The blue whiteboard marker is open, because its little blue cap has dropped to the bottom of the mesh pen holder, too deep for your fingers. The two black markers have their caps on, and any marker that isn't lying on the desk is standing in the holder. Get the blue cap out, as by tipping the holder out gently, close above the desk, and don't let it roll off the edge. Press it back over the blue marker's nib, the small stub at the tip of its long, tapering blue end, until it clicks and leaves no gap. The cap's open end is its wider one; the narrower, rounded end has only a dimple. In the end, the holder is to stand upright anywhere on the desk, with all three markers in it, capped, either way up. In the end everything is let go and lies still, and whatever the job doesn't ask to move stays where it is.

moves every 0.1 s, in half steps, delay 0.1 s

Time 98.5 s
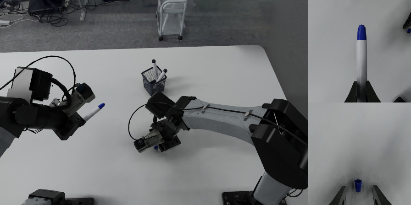C561 R503673300470594483451500587042 L444635309530590532574499433014

R502506496498498498500
R502504498
R502506498
R500506498
R502506498
R502506498
R502506498
R502506498
R502506498
R500506498
R500506498
R500504498
R500504498
R500504498
R500504498498500500460
R500504498498500500460
R500504498498500500483
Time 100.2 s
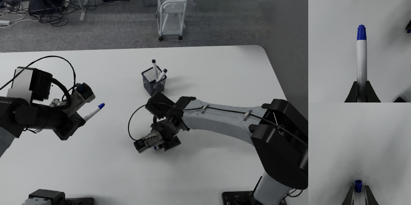C561 R503673300470594483451500587014 L444635309530590532574499433014

R500504498498500500491
R500504498498500500491
R500504498498500500491
R500474502502502500491 L519494494496510498490
R497444508508504503491 L536490488493520495490
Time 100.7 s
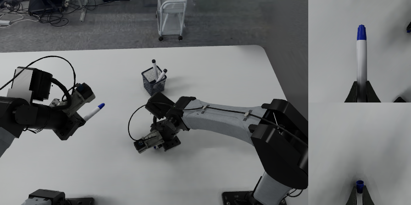C561 R503673300470594483451500587010 L444635309530590531574499433014

R492416515511506505491 L552482490493528493490
R483416522515506510491 L540482501497522494490
R498422516529512514491 L547492492491524491490
R527440497537516511491 L559500481485530490490
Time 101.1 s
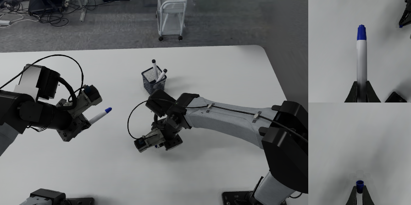C561 R504667299471594484451500587010 L449634306535591523566493425014

R546448486541520509491 L572506473479538489490
R550452490545524510491 L576504473479540487490
R546456500547526510491 L578504472479542487490
R548458502547528508491 L578504472480542485490
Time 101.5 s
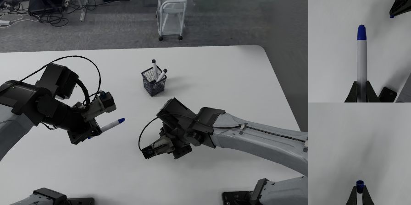C561 R510660295464593504457479588010 L459637301541591504551481416014

R550458504547530510491 L578504470478542485490
R550456506549532510491 L576504469478540485490
R550454506549532512491 L578504470478540485490
R549452508549532512491 L579502468478540485490
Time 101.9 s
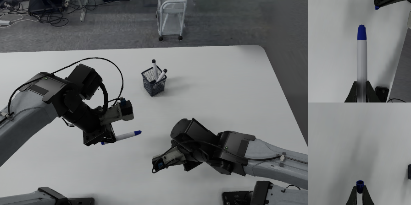C561 R517655291460588528465458584010 L471639295544588483530467410014

R555454511549534512491 L583502466476540485490
R557454511551534512491 L587502467476540483490
R555452513551534514491 L593496479482526482490
R553450515548534516491 L598488490488512482490
